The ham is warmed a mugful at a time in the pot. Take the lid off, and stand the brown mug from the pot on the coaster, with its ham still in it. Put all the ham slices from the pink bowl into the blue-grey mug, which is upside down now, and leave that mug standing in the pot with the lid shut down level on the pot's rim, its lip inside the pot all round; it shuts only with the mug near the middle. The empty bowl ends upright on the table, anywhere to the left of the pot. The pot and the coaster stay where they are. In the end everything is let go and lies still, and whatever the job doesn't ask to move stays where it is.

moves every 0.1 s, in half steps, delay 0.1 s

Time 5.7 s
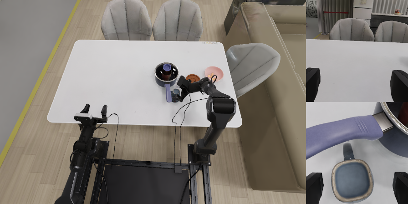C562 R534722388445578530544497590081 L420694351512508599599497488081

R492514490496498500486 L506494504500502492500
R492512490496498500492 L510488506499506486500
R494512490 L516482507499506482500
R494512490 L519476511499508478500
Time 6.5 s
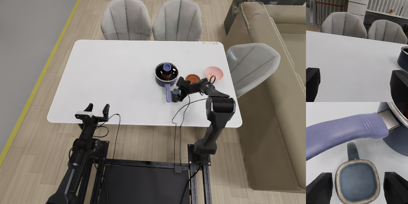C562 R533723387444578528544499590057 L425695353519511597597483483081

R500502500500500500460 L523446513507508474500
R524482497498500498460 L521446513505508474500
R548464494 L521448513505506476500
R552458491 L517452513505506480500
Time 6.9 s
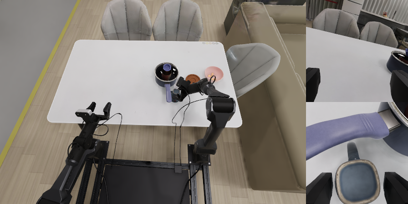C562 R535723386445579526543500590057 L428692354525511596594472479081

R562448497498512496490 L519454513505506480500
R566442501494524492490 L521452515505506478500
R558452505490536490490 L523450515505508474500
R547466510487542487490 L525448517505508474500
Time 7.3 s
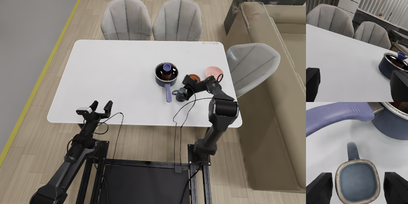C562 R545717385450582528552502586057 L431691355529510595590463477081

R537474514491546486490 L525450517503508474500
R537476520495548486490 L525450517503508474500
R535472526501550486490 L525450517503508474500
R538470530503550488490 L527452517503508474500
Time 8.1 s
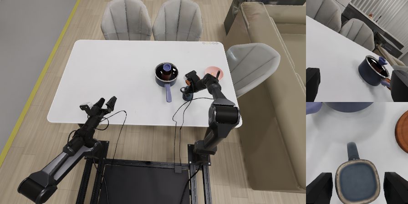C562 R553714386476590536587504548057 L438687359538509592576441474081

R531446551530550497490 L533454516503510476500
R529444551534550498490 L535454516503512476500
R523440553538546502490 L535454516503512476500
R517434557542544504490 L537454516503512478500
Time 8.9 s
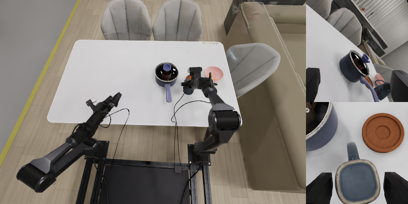C562 R554707394494581558600507500057 L448685362549509587560425474081

R477412557555524523490 L537456514501510474500
R469408558557520527490 L537458514501510472500
R460404552558514533490 L541458512501510474500
R452402548558508535490 L541458512503510476500
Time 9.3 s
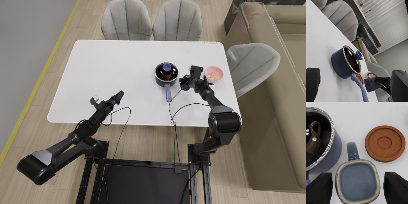C562 R550703398495571571596522485057 L453685363553509584551417476081

R444402543556504537490 L541458512501510476500
R440400537554502539490 L539458512499510474500
R435400531552502544490 L539458512499510474500
R435398527552502544490 L541460510501510474500
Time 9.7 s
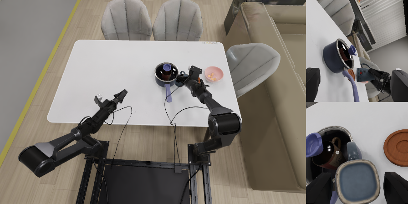C562 R541700399486560579589543483057 L458685364557508582541411480081

R433398521552498546490 L542460508501510476500
R433398517550496548490 L542460508501510474500
R430398509548492550490 L541462510499510474500
R426398504546486550490 L541460510499510472500
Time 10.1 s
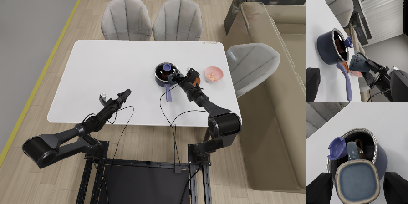C562 R532698399477548585574565484057 L464687365562509578533407484081

R424400496544480550490 L542460508499510474500
R421400490543476552490 L544460504499510474500
R417402482539474554490 L544460504499510474500
R415406476535470554490 L542462504499510474500
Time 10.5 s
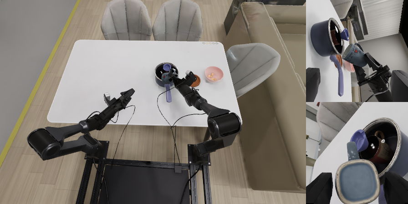C562 R524695396464536586556582490057 L470688365567509574524404489081

R414412470531468555490 L540462506497508472500
R416416464529466555490 L540462504497508472500
R416420458525464555490 L542462502497510474500
R420424456523464553490 L540462504497508474500
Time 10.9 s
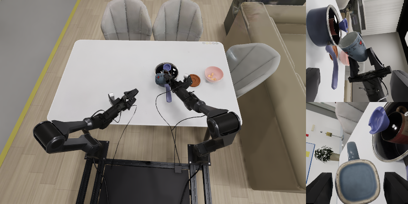C562 R514693391450525583535593493057 L475689364571508570516401496081

R436424467524470541490 L530458505501506478500
R444426467524470537490 L526458503503506480500
R448428466522472535490 L524456503505506480500
R450430464522472535490 L524458501505506482500
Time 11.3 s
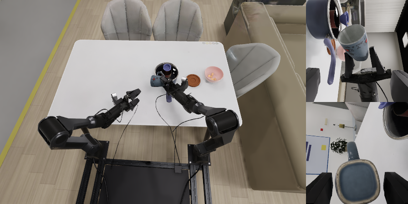C562 R509692387441519579522597493057 L478690364572508569511401501081

R452430466522474533490 L524456501505506482500
R461428474523478527490 L520454501507504484500
R465428476523480525490 L518454503507504486500
R467430476523480525490 L516454503509502486500
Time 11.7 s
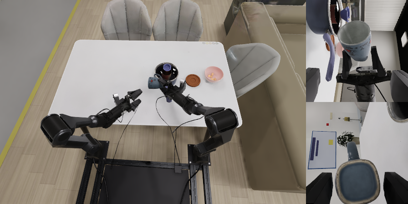C562 R506692384436515575514599492057 L480691364574508567508400503081

R465432474521478527490 L516456503507502486500
R465432472521476527490 L518456503507504486500
R465432472521476527490 L516454505507502484500
R469432475523480523490 L514452505507502484500
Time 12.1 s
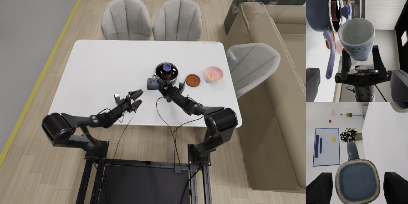C562 R503692382431513572508599490057 L481692364575508566506400505081

R473432481525484521490 L512452503509502486500
R477432485525486519490 L510452506511500487500
R477432485525486519490 L510452504511500487500
R479432487525486519490 L510452504511500487500
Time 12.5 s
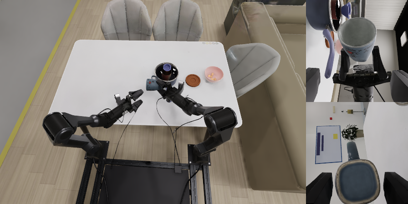C562 R503692381430512571507599489057 L482691363576507565505400505081

R479432487525486519490 L506460506510500490500
R481436487523488517490 L500472504506500494500
R486444491519490515490 L498482502
R490456494515494511490 L498490500
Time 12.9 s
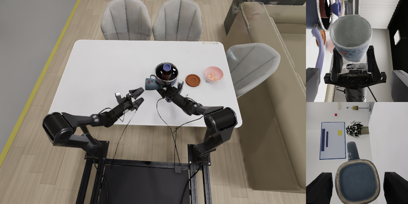C562 R501688380427506568504600495057 L483686364576501565500400501081

R494466494512496509490
R498476496508498508490
R500486498506498504490
R500494500
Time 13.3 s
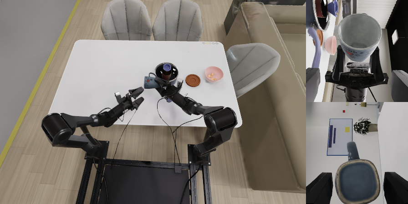C562 R500684379426500567499600500057 L483685364576500565500400501081

R500498500
L500504502
hold
hold
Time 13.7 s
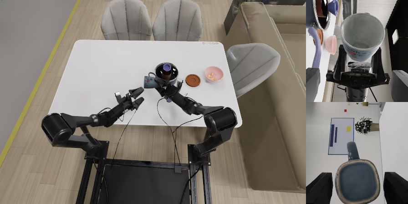C562 R500684379426499567499600500057 L483685364576501565500400501081

hold
L505494522498498502500
L510486544496496504500
L515488553496498504500
L517496551496498506500
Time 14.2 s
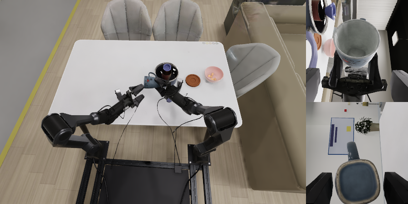C562 R499684379425499567499600501057 L484682370575501566500400501081

L512506533
L511508529
L509508530
L509506528
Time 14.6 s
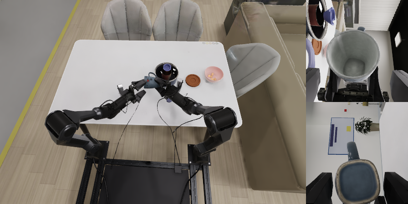C562 R499684379425499567499600501057 L487683375575503567503400502081

L507504524
L507504520
L507504520
L505502516
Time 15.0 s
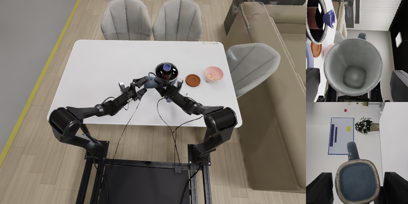C562 R499684379425499567499600501057 L488683379575504566503400503081

L503502516
L503502516
L505502516
L503500512
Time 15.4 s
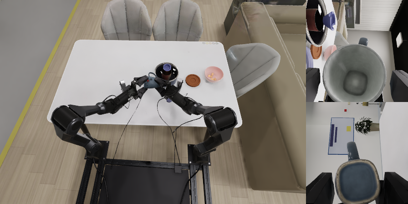C562 R499684379425499567499600501057 L488683381575504566503400503081

L502498506
hold
hold
hold
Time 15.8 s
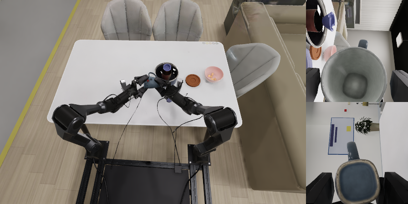C562 R499684379425499567499600501057 L489683382575504566503400503081

L500500500500500498460
L500500500500500498460
L500498500500500498460
L500498500500500498460
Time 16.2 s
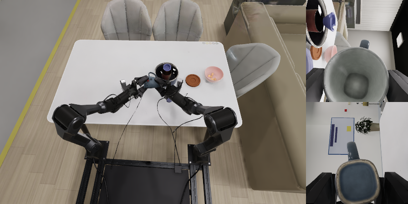C562 R499684379425499567499600501057 L489684382575505566503400503069

L500498500500500498460
hold
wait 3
R500500498500500500524
R500500500500500500524
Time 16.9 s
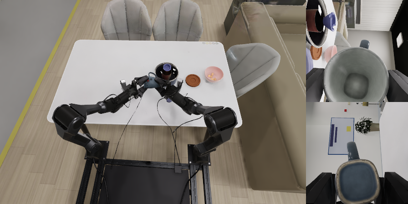C562 R500684379425499567499600501060 L489684382575505566503400503069

R500500500500500500521
R502504500 L498494500
R502506500 L498492500
R500506500 L498492500
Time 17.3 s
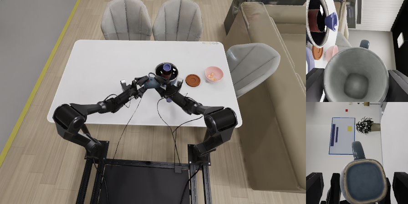C562 R499683379425498567499600501080 L489685382575505566504400504069

R500506500 L500494498
R530508495498504500500 L500494498
R560510491498506498500 L500494500
R560510491 L500494498
R562514503498508494465 L506504498502504508490
R569520515500512490465 L510514498503506516490
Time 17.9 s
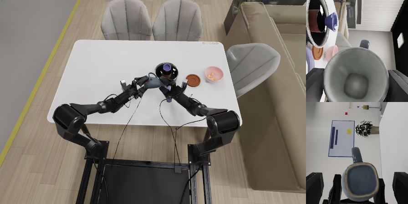C562 R508683379427499569501600502067 L489685382575505566504400504069

R571522521499514488478 L514518497503508520490
R566528537499516482500 L518528499503510530490
R559532551499516474500 L522534501506510538490
R544528550499514476500 L520532503506508534490
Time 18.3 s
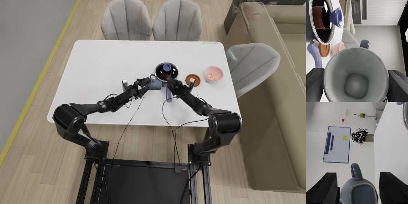C562 R518685384433503574509599505046 L491688381577514562516401501069

R549536556497516474500 L518536503506510534490
R557540561495520470500 L520542501506512538490
R553536553495518474500 L518538499506510534490
R561536553495520472500 L516542499506510536490
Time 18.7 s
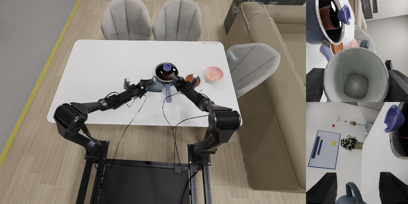C562 R525689392439511579524597504046 L493692381577524558533406496069

R567538555495522472500 L514542499506512538490
R560536549495520474500 L512538501506510534490
R566536549495520474500 L510538502508510538490
R573534551493522472500 L508540502508510540490
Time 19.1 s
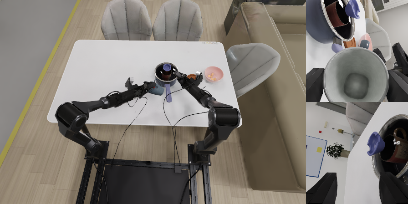C562 R533693399448519583537593502046 L495697381576534555547412490069

R568530545493520474500 L506536502506508536490
R572532543493522472500 L502538504508508538490
R580532542493522472500 L498538506508508540490
R574530536493520474500 L496536506506506536490
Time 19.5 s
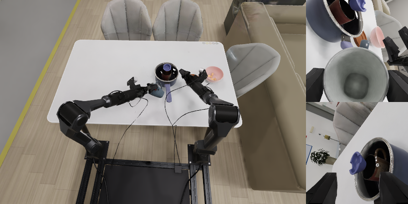C562 R543696406459527587551586497046 L496700381573544552561423481069

R580528536491522474500 L492536508508504538490
R586528536491522472500 L490536510510502538490
R582526530491520474500 L489532513510500536490
R585526528491522474500 L483532515512500537490
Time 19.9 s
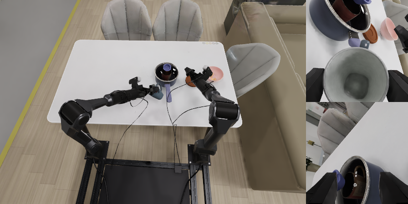C562 R554699412471534589562578490046 L497704381569552551570433474069

R589526526489522473500 L481532517516500541490
R585524522489520475500 L479530517516498537490
R591522520489522475500 L475528519516498539490
R595522517487522473500 L471528521516498541490
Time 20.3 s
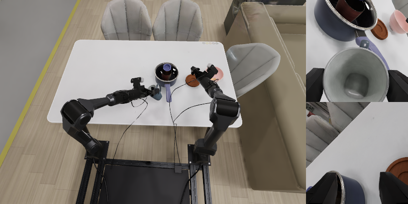C562 R564702416482540590570570484046 L496706382564557552577445466069

R589520514487522475500 L471524521514496539490
R595518509487522475500 L469522522516496541490
R598518505485522473500 L467522522516498543490
R596516503485522477500 L467520522516498543490
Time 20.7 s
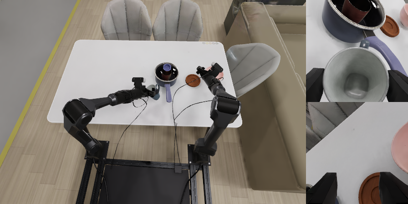C562 R578706419496546589578557474046 L495709384555562555583462460069

R598516499485524477500 L463516524518498543490
R602514495483522475500 L459514526518496545490
R596514493483522475500 L459512526516494543490
R598510489483522477500 L459522526516496543490
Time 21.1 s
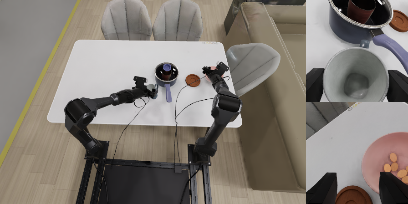C562 R590708420508551586581546465046 L493710386548565558586476456069

R593510485483520477500 L459530524512496539490
R587508484483520481500 L459534522510494536490
R573506482485518483500 L461528522510494532490
R563502483487516487500 L463528520509492526490
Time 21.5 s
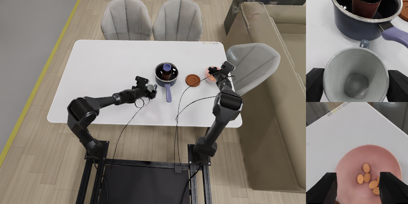C562 R603710420521556580583533455046 L491714388542569559587489451069

R553500481487514489500 L465528518507490522490
R549498482490514490500 L467528518505488520490
R543498482490514492500 L467526516505490520490
R541498482492512492500 L465524514505490520490
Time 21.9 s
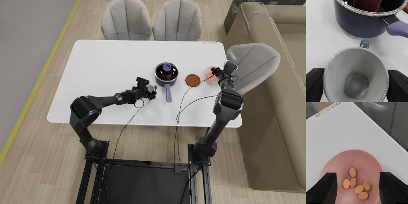C562 R608711419526557578583528451046 L491718388540570559587491451069

R539498482492512490500 L467522514507490518490
R539496482492512490500 L465522514507490518490
R537496482492512490500 L465522516507488518490
R533494482494510492500 L465514518509488518490
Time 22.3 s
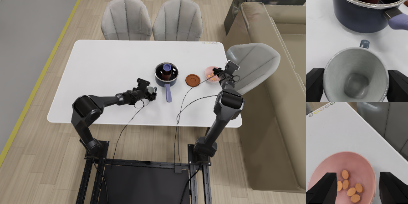C562 R611712419529558576583524450046 L492721388541571557586491450069

R527494483494510494500 L463508520509488518490
R521494485496510496500 L463506518509488518490
R519494485496510496500 L463506518509488518490
R519494485496510496500 L463506518509488518490
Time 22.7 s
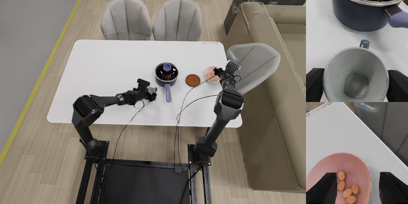C562 R612712418530559575583523449046 L492721388541571557586491450069

R519494485496510496500 L463506520509486518490
R515492487498508498500 L465506518509488516490
R512490491 L465506518509488516490
R506490496 L467506518507488514490
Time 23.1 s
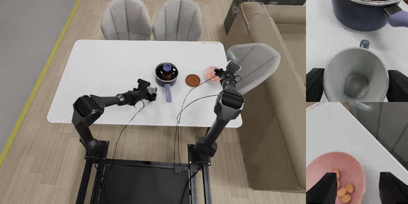C562 R615712417533560573581521446046 L492721388539571558586494450069

R502492498 L469504516505490512490
R500496500 L475504511504492508490
L482504507502494506490
L490504504
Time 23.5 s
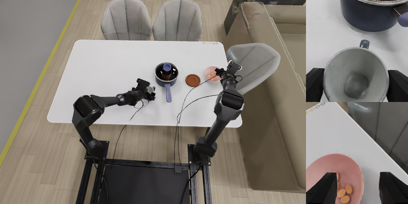C562 R615711417533560573581521446046 L489721389534571561588498453069

L494502502
L496502500
hold
R500502502 L498502500500500500514
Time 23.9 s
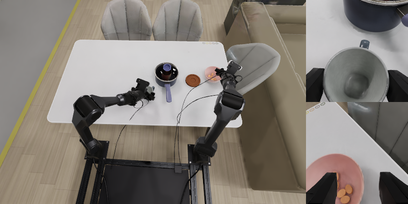C562 R615711417533560573581521446046 L488721390533571562588499453069

R502504504 L500502500500500500512
R504514510 L498488494498498498510
R507526514 L500468490
R509544520498496502500 L497448484502502498500
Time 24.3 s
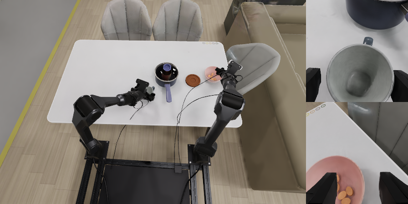C562 R616711418533559573581522445046 L487722389531573561589500455079

R505540514500498498500 L502450490504502496500
R503542518 L503442488506504496500
R503546520504500496500 L514440493506504494500
R503552524506500496500 L522434499506506494500
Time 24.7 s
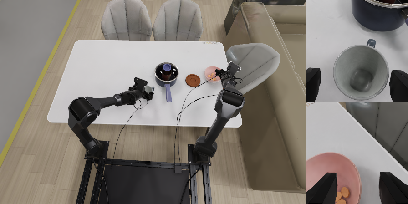C562 R617719419532562572581522446046 L484716388529573562590501456079

R505550522506500496500 L533438512506508492500
R503542522504500494500 L541442522506510492500
R497522520506498494500 L554446533508512490500
R497506518506496494500 L560450545508512490500
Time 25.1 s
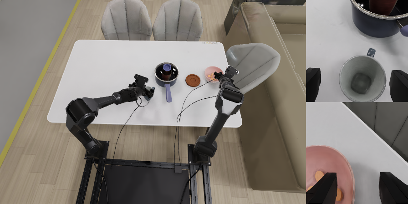C562 R618728420533563571579522443046 L487709390529573562590502456079

R495494516508496494460 L565456553510512490500
R495492514508496496460 L565454557510512490500
R493492514506496494470 L565452561511514487500
R493492512506496496489 L567448561511514485500
